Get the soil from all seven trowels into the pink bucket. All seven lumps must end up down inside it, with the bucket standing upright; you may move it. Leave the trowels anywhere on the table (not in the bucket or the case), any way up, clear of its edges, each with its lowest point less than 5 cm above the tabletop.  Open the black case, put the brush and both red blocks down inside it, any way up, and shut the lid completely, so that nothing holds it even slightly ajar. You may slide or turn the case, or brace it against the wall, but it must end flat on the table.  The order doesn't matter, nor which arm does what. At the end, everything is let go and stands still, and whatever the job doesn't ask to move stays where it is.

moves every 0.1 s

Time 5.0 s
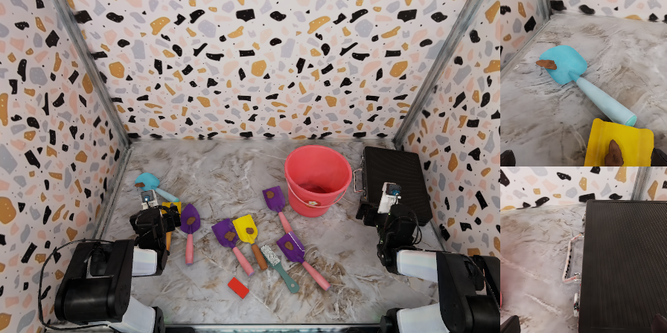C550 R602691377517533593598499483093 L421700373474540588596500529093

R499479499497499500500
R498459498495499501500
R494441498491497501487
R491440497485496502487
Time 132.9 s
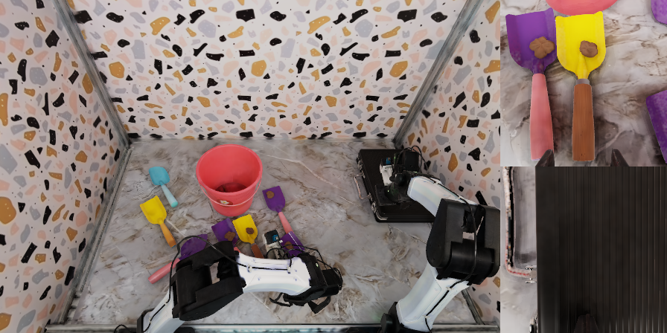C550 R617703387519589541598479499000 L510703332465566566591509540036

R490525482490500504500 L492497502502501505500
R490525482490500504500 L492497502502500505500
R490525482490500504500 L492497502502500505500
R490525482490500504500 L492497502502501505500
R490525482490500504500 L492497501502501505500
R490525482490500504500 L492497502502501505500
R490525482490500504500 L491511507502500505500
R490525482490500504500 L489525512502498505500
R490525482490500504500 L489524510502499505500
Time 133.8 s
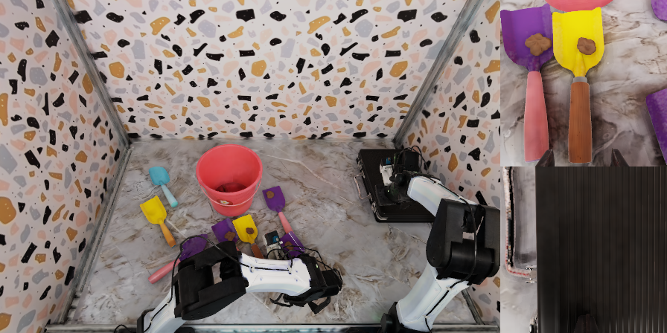C550 R617703387519589541598479499000 L510706332465566566591509540036

R490525482490500504500 L487526512502499506500
R490525482490500504500 L488523514502499504500
R490525482490500504500 L488521515502500504500
R490525482490500504500 L487520514502500505500
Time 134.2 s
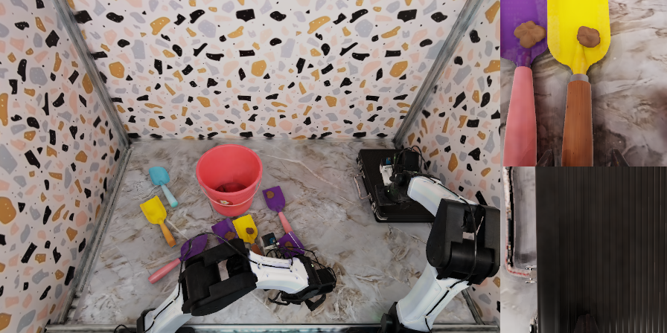C550 R617703387519589541598479499000 L508714335463566566590509542036

R490525482490500504500 L488515510502501505500
R490524482490500504500 L491511507502501505500
R490525482490500504500 L491509505502501505500
R490525482490500504500 L490508505501501505500
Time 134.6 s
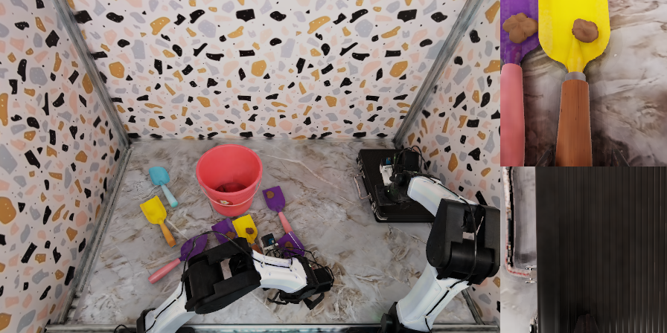C550 R617703387519589541598479499000 L508717336463566566590508542036

R490525482490500504500 L489506504501501505494
R490525482490500504500 L488504504501501506494
R490525482490500504500 L488503503501500506492
R490525482490500504500 L487503502500500506495
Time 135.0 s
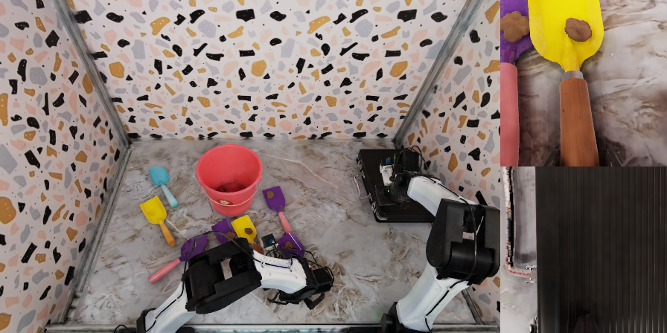C550 R617703387519589541598479499000 L509718337464566567591507542027

R490525482490500504500 L487503502500500506494
R490525482490500504500 L487503502500500506500
R490525482490500504500 L487503502500500506495
R490525482490500504500 L487503502500500506500
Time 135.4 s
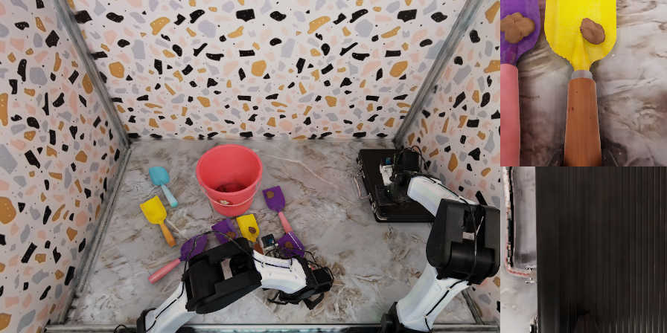C550 R617703387519589541598479499000 L508718337464565567591508541022

R489517477488500505500 L489503502500500506494
R488510472485500505500 L491503501499500505494
R487497469484500505500 L496489494499500504478
R487484467483500505500 L500476488499500503490
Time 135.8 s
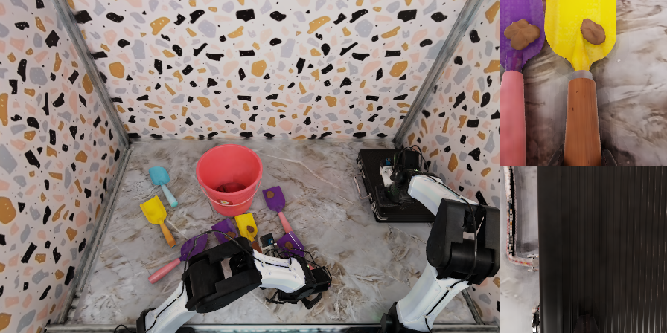C550 R616703385519591537598480500000 L507718337462564568591509541022

R490462482491500504500 L503463483
R494441500501500502500 L509452481
R495447507505500501500 L509458484
R494462503505500501500 L504466490
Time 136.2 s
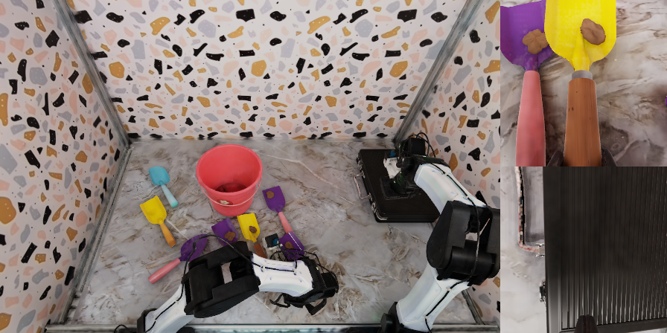C550 R616692384518593532598481501000 L509710333460563567590514540022

R492480495 L499476494
R491487494 L499482497
R492486497 L501483498501499497490
R492486498503500502500 L503483498501499496490
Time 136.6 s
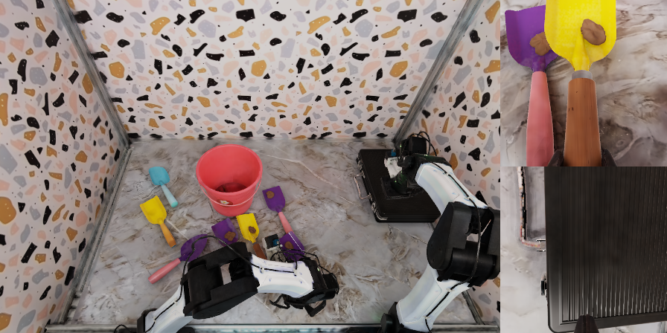C550 R616692383517594531598481502000 L508709332459562567590516540022

R493485499503500502500 L503483498501499496490
R492485499503500501500 L503483498501499496490
R493485499503500501500 L503483498501499496490
R493485499503500501500 L503483499501499496490
R493485499503500501500 L504483499502499496490
R493485499503500501500 L504483499502499496490
R493485500503500501500 L504483499502499496490
R493485500503500501500 L504483499502499496490
R494485500504500501500 L504483499502499496490
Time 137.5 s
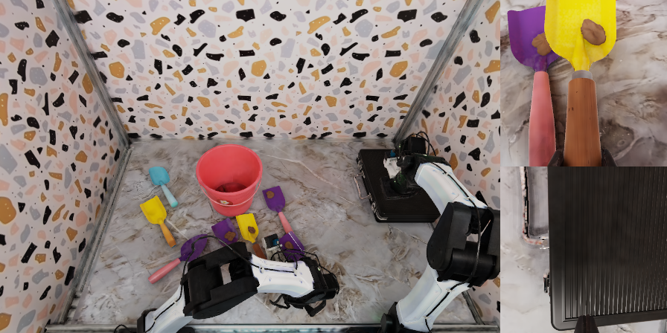C550 R615692382517594530598482502000 L508709332459563566590516541022

R495485501504500501500 L503485499501500496490
R495486501504500501500 L503486499501500496490
R495487501503500501500 L503486499501500497490
R495488501503500501500 L502488499501500497490
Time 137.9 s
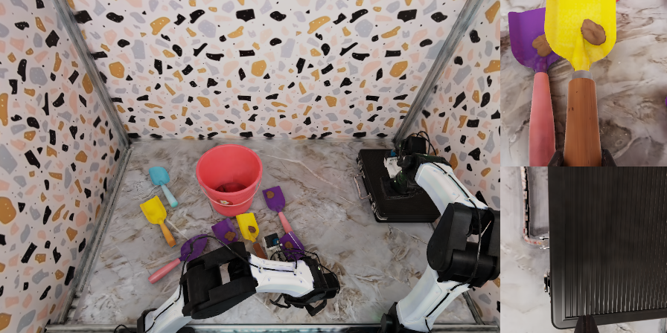C550 R615691382517594530598482502000 L508708332459563566590515541022

R495488501503500501500 L502488499
R496488501503500501500 L502488499501500497490
R496488501503500501500 L502489499501500497490
R495488501503500501500 L502488499501500497490
R496488501503500501500 L502488499501500497490
R496488501503500501500 L502489499
R496488501503500501500 L502478494500501496490
R495488501503500501500 L502467490500502495490
R495488501503500501500 L502454485500503493490
R496488502503500501500 L502447483500503492490
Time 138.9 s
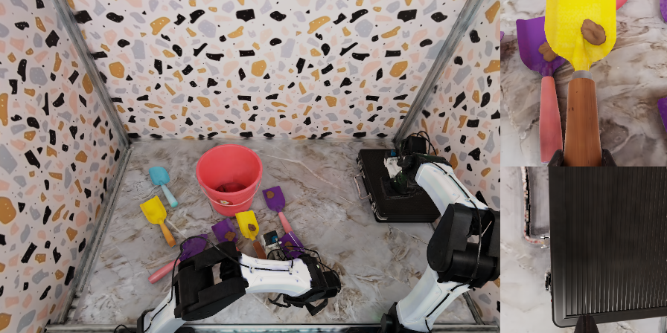C550 R615691382517594530598482501000 L508703331461564566590512541022

R496489502503500501500 L503442482499504491490
R497490502503499501500 L503440483499504490490
R497489502503499501500 L501438487498505489490
R497489502503499500500 L501437490497506489490
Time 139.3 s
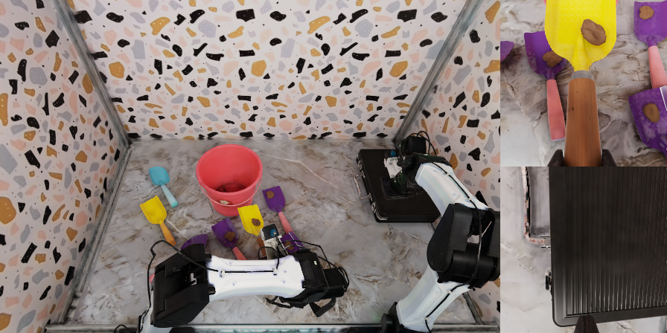C550 R615691382517594530598482501000 L510684327473569568593501537022

R497489502503500500500 L500438498497506489490
R498490502503500500500 L500440503496506489490
R497490502503499501500 L497446513495505489490
R497490502503499501500 L493450522494504490490
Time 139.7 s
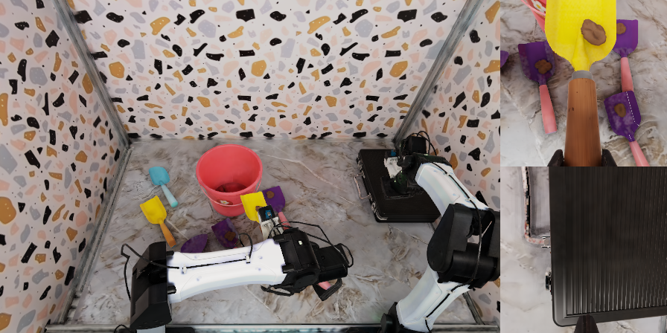C550 R615691382517594530598482501000 L511667329485574566594489534022

R497490502503499501500 L489457531493503490490
R498490502 L489461535492503490490
R498490502 L489470537492502490490
R498490502 L490476536493501489490
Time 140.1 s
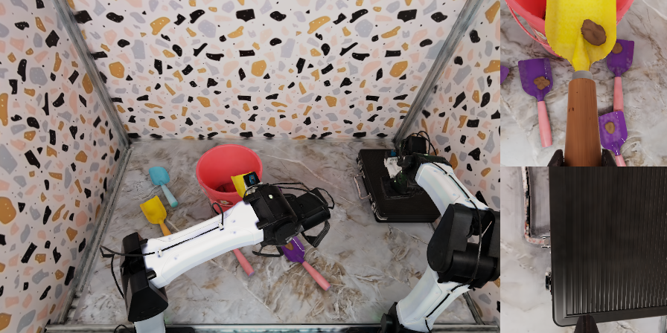C550 R615691382517594530598482501000 L505657342488580559591484539022

R498490502 L493482530494501490490
R497490502503500500500 L496488531493499489490
R498491502 L497492534493497488490
R498494502 L497498536493496489490
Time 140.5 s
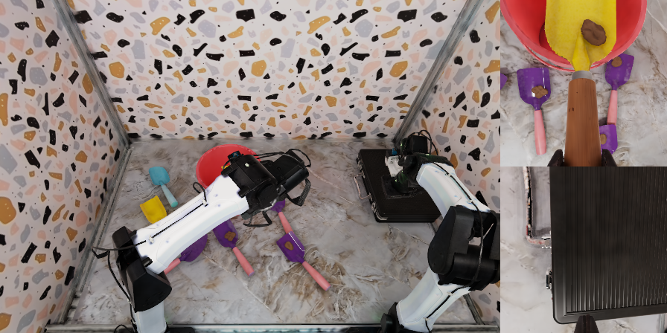C550 R615689382517593532598482501000 L500654352492584553587480545022

R498496502 L497507536491495490490
R498497502 L499510536491493488490
R498497502 L501509533492494488490
R498497502 L502513533492492486490
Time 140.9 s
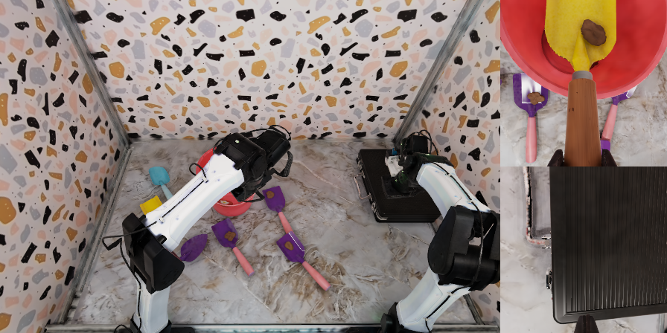C550 R615689382517593532598482501000 L495658365493591542578479559022

R498497502 L503515533491490484490
R498497502 L506511525493492486490
R498497502 L506511524493490485490
R499498501 L507510522493489482490
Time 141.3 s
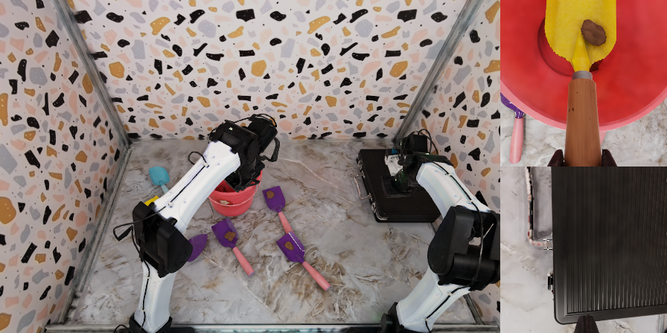C550 R615688382517593533598481501000 L493664373498595532569478569022

L506509523492486479490
L504509523492484478490
L505506520492484477490
L508503516492484476490
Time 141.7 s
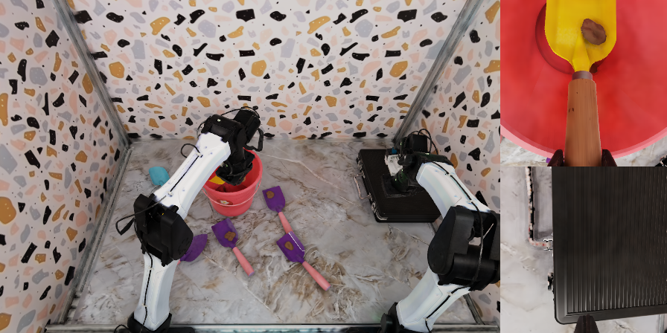C550 R614688382517593533598482501000 L490669379509597521552477582022

L509499515493484475490
L509497515493484475490
L508496514493484475490
L508497513492484475490
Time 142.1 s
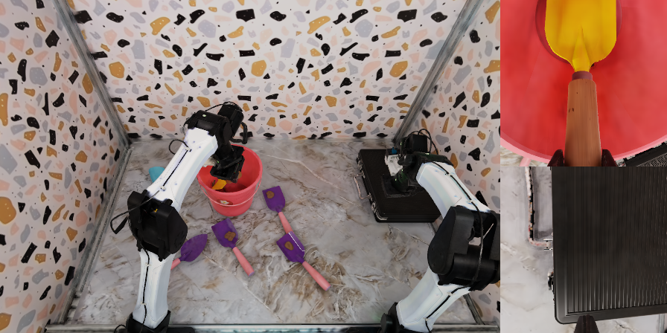C550 R614688382517593533598482501000 L488669381524596515532478592022

L510497511495489481490
L510499508496492485490
L509500507498495488490
L506501508498495489490
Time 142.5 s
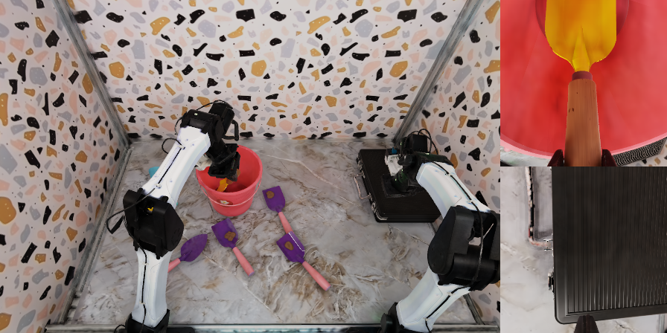C550 R614688382517593533598482501000 L487669382532594512521481596022

L502500509498494490490
L503497509499495491490
L506497508500497493490
L507498506501498494490
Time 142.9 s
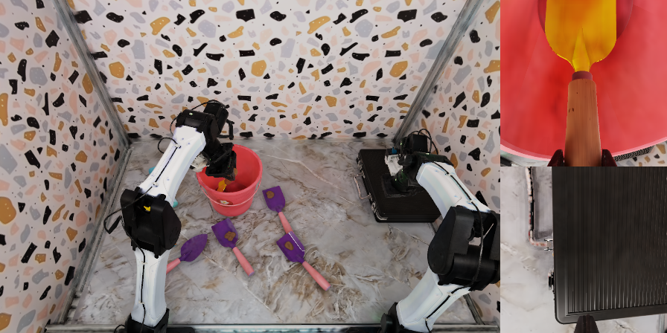C550 R614688382517593533598482501000 L486669383535593511515482597022

L508498506501499495490
L508498506501499495490
L508497506502500495490
L508497506502500495490
L507497506502500495490
L507497506502500495490
L507497506502500495490
L507498506502500495490
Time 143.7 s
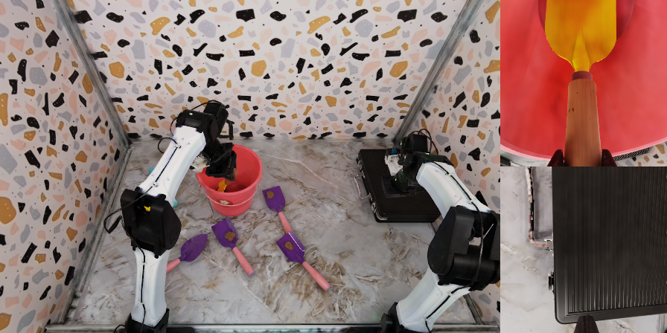C550 R614688382517593533598482501000 L486670383536593511515482597022

L507498506502500495490
L507498505501500496490
L506497504501500497490
L505497504501500497490
L505497504501499497490
L505497505502499497490
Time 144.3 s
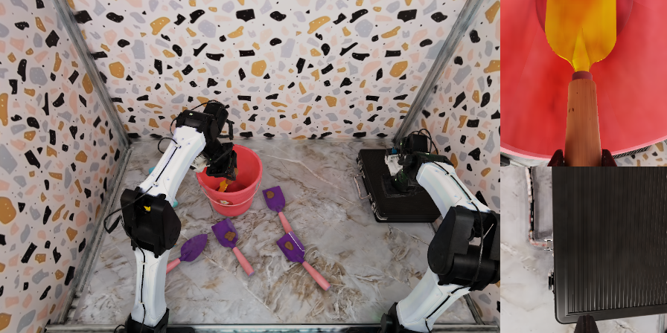C550 R614688382517593533598482501000 L486670383537592511515482597022

L505497505502500497490
L505497504502500497490
L505497504502500497490
L505497504502500497490
L505497504502500497490
L505497504501500497490
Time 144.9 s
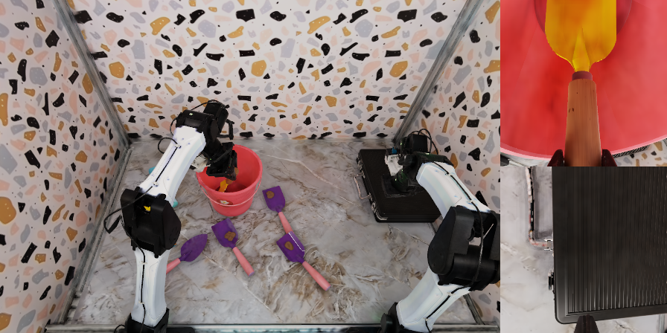C550 R614688382517593533598482501000 L487669384538592512514482597022

L505498503
L503498502
L503498503
L503498503
L502499503
L504494502506502503490
L506489501511504507490
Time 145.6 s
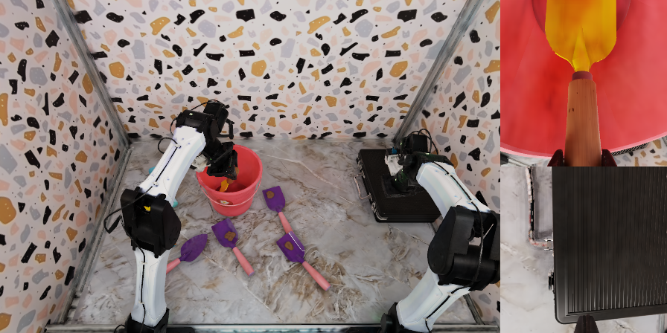C550 R614688382517593533598482501000 L487670384538592513514481597022

L508483496515507511490
L510475490519509514490
L511465485522511515490
L510460484523512516490
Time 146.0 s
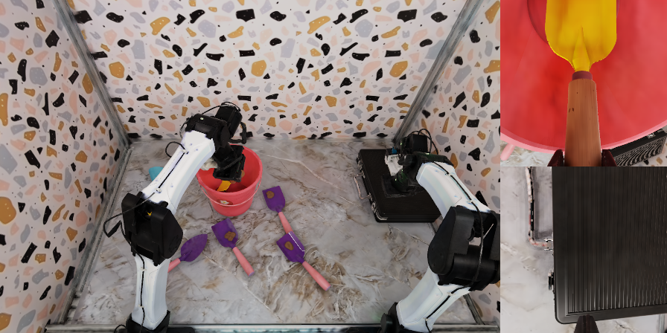C550 R614688382517593533598482501000 L491667380528594521526472593022

L509461483524512517490
L508465483523511519490
L508469480522511520490
L509468479522510521490
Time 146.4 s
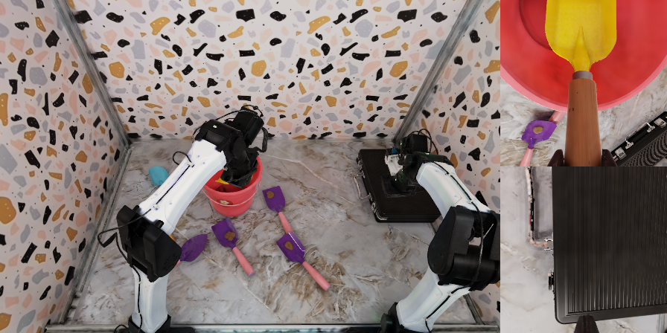C550 R614688382517593533598482501000 L497659372516592535543462582022

L508470475522509521490
L508471471522508521490
L506476467520507521490
L505479467520506520490
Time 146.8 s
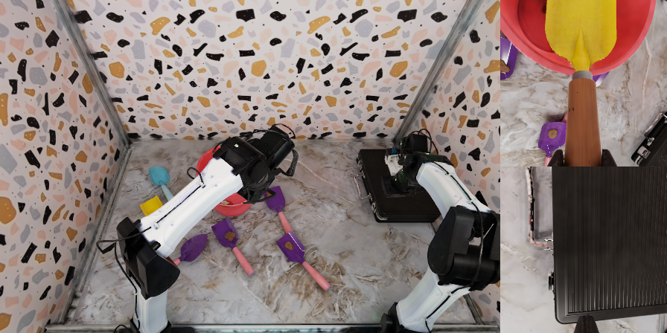C550 R614688382517593533598482501000 L504655361505588548561459568022

L499482475516503516490
L499486475515502515490
L501488473515502514490
L500490474514502512490
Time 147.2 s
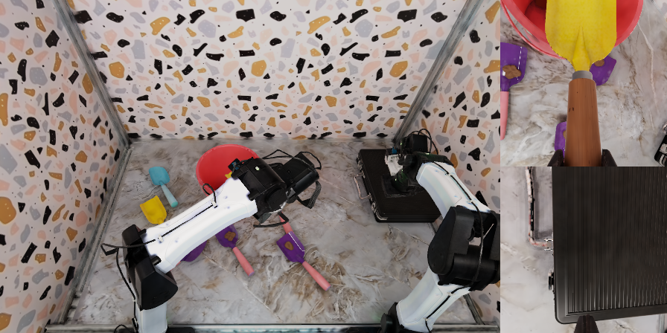C550 R614688382517593533598482501000 L508655351496582556572463559022

L504493471513503512490
L504495472513503511490
L502496477512502510490
L502504478511503511490
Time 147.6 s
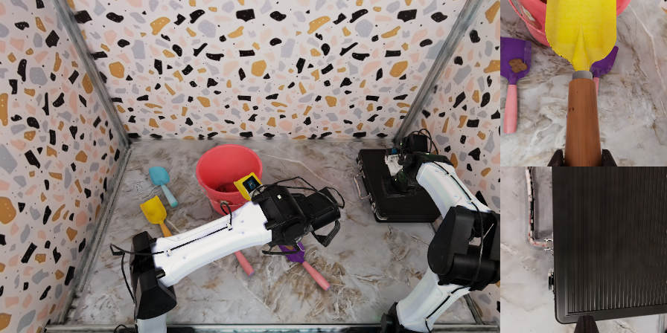C550 R614688382517593533598482501000 L513658340493578562579466551022

L504509478511503512490
L503510482510503511490
L505517485508503512490
L506525488507503513490
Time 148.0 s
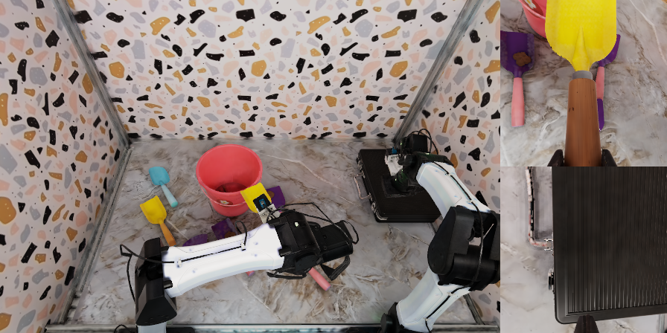C550 R614688382517593533598482501000 L516663332490575566584471545022

L505524492506503513490
L504529494506503513490
L505530496506503512490
L503527498506503511490
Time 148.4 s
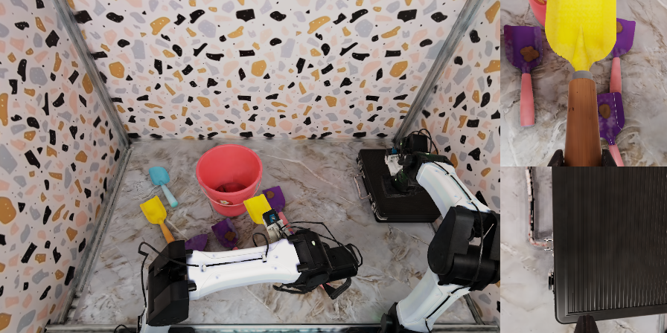C550 R614688382517593533598482501000 L517673329484573566588481543022

L502530502505502512490
L501533505505502513490
L500528506505502512490
L499532507504502512490
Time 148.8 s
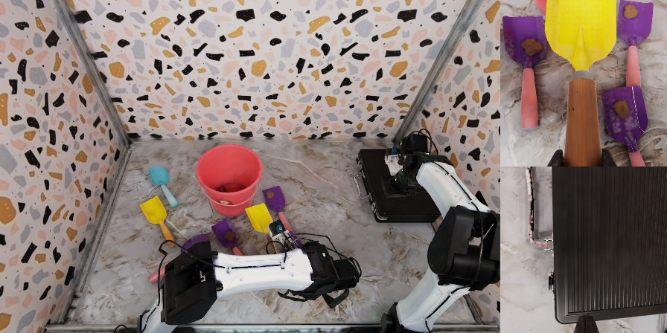C550 R614688382517593533598482501000 L518687329475572565590492543022

L499532509504502511490
L499528509505503510490
L498531510505503511490
L497533512504502511490
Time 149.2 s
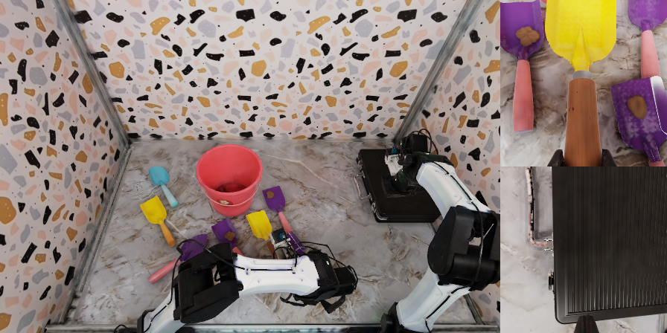C550 R614688382517593533598482501000 L518698329471570565590498543022

L497530513504502511490
L495530512504502510490
L494525510504502509490
L494521509504503509490
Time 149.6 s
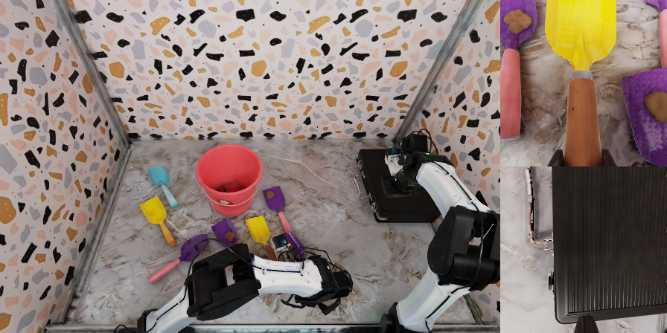C550 R614688382517593533598482501000 L517709331466569564590504544022

L495515508504503508490
L492512507504503508490
L491509506504503509490
L490507506504503509490
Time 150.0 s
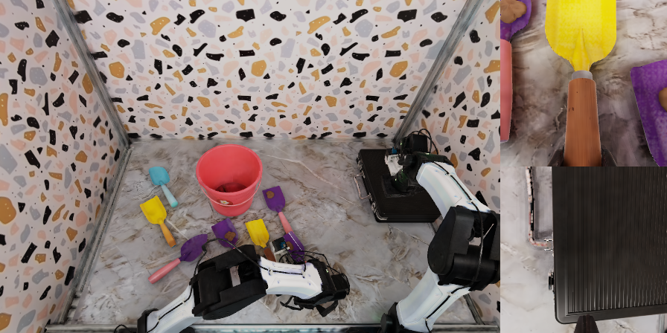C550 R614688382517593533598482501000 L517714331465568564590505543022

L491506506503503509490
L491505506503503509490
L492503506504503508490
L492503506504503508490
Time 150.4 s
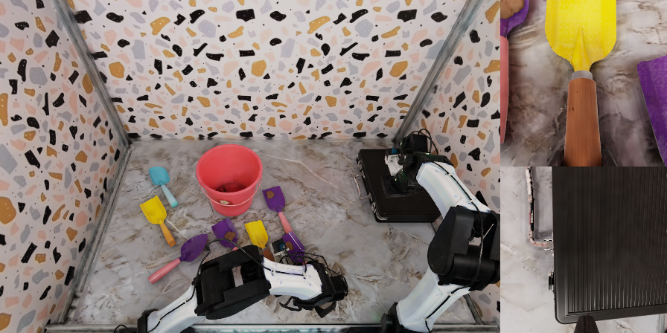C550 R614688382517593533598482501000 L516717331464568564590507543022

L492503505504503508490
L493504505503502507490
L493504504502502507490
L493503503502502507490
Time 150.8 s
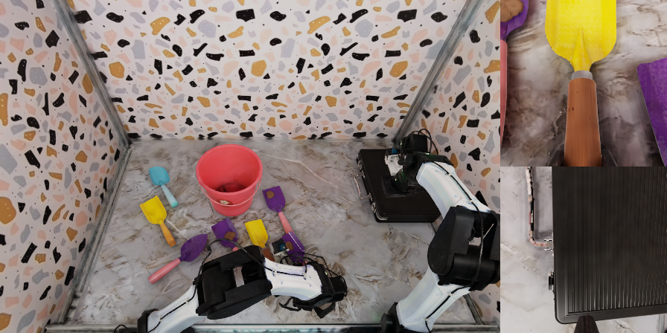C550 R614688382517593533598482501000 L516717332464566565590507543022

L493503503502502506519
L493503503501502506519
L493503502501502506516
L494501502501502506500
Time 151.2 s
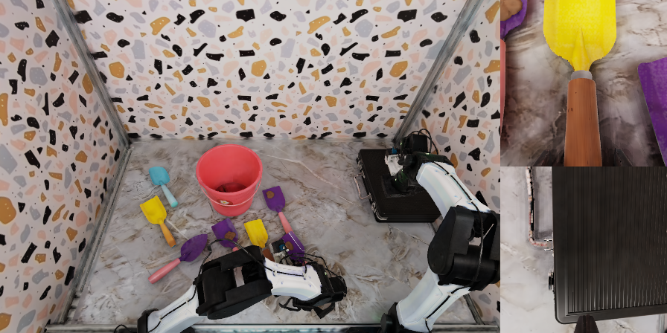C550 R614688382517593533598482501000 L516718332464566566590507543040

L493501502501502507500
L493501502501502507500
L493501502501502507500
L493501502501502507500
L493501502501502507500
L494501502501502506500
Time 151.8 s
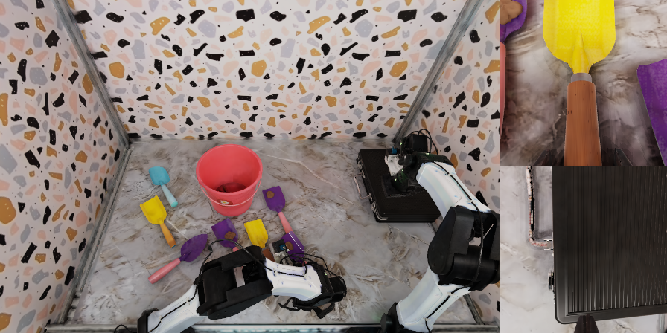C550 R614688382517593533598482501000 L516718333463565567590507542040

L494501501500501505500
L495501500499500504500
L496502499499500503500
L496502499
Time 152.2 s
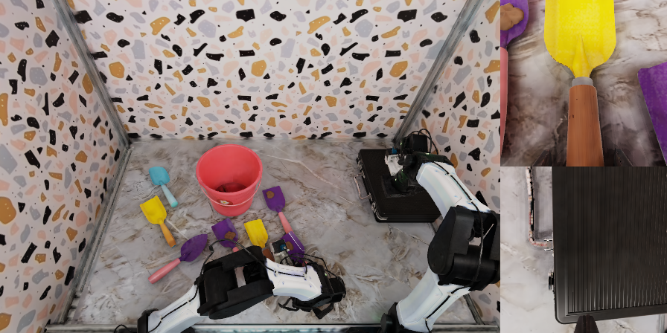C550 R614688382517593533598482501000 L515717333462563568591509541040

L497502499
L497502498
L497502498
L497502499
L497502498
L497502498
L497502499
L497502499
L497502499
L497502499
L497502498
L497502498
L498502498
L498502498
L498502498
L496491494498500504500
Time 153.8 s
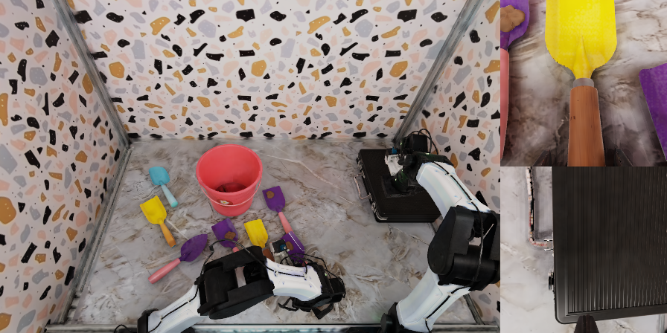C550 R614688382517593533598482501000 L515717333462563568590511541040

L493480489497499506500
L497470487494503507500
L504463485492506507500
L507463488490511506500
